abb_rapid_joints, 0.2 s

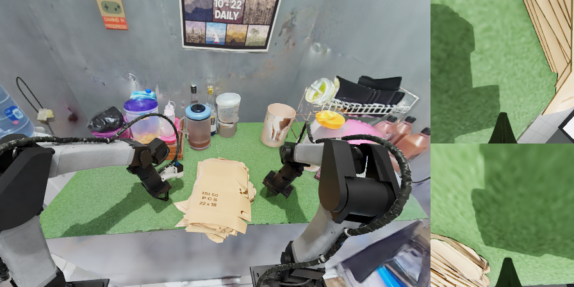R joints -12 97 55 -50 -14 33, 268 -327 27, 1 24 -97, -71 -68 -18, 0. L joints -34 109 73 -50 18 14, 266 71 44, -12 -30 -95, -73 -62 28, 0. Camera -83 -65 637, 73 -8 -67, -8 -100 4
T_ROB_R: MoveAbsJ [-12.0,97.2,54.8,-49.8,-13.9,33.1], vmax, fine, tool0;
T_ROB_R: g_MoveTo 0.0;
T_ROB_L: MoveAbsJ [-33.5,109.2,72.6,-49.7,18.2,14.2], vmax, fine, tool0;
T_ROB_L: g_MoveTo 0.0;

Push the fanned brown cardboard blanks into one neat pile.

T_ROB_R: MoveAbsJ [-10.7,93.3,50.6,-45.3,-14.1,25.8], vmax, fine, tool0;
T_ROB_L: MoveAbsJ [-32.7,113.6,78.2,-52.0,16.8,4.5], vmax, fine, tool0;
T_ROB_L: g_MoveTo 0.2;
